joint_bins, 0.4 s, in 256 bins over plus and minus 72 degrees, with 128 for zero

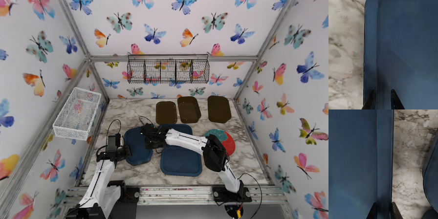R joints 62 128 109 -48 3 49, 260 150 92, 23 31 -92, 23 -94 -26, 19. L joints 2 51 29 -39 10 -18, 221 290 88, 48 -13 -86, 24 -93 28, 20. Camera -122 67 906, 64 0 -77, -1 -100 0

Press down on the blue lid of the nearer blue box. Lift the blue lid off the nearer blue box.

131 140 158 106 134 128 0 128 128 129 128 128 129 55
